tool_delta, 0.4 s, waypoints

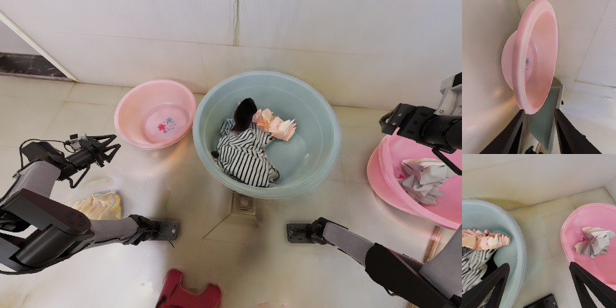R 434 354 214, 25 77 58, 92 0 -40, 91. L -455 552 269, 50 40 77, 21 -92 34, 46. Camera 728, -1 93 37, 100 1 0

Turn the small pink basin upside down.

R500500500500500500501 L516472497489496501499
